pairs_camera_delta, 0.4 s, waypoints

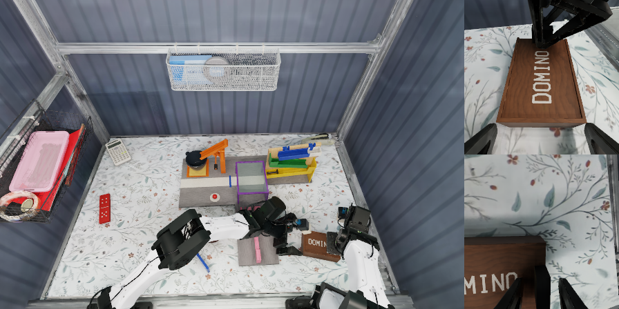R 364 309 859, 22 38 90, 97 5 -26, 35. L 238 305 900, 84 46 30, -19 76 -62, 88. Camera 925, -1 -63 -78

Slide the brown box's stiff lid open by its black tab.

R: position x=+0 y=+0 z=+0 rotation rx=+0.0 ry=+0.1 rz=+0.0 grip=+1 | L: position x=+19 y=+1 z=-3 rotation rx=+0.4 ry=+0.5 rz=-0.4 grip=+1
